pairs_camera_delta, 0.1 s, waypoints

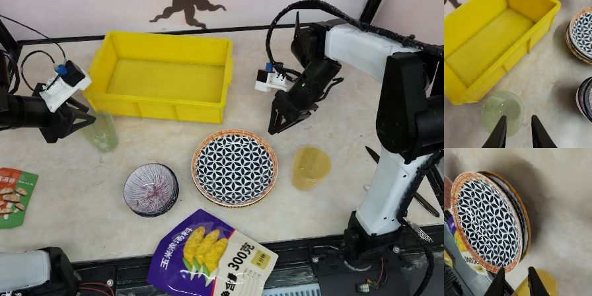R 127 -47 739, -47 68 56, 64 -17 75, 25. L -289 -70 669, 53 -5 85, 60 73 -33, 25. Camera 715, 0 -51 -86

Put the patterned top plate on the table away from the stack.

R: position x=-6 y=+10 z=-10 rotation rx=-3.8 ry=-1.1 rz=+1.2 grip=+1 | L: position x=+0 y=+0 z=+0 rotation rx=+0.1 ry=+0.1 rz=-0.1 grip=+1
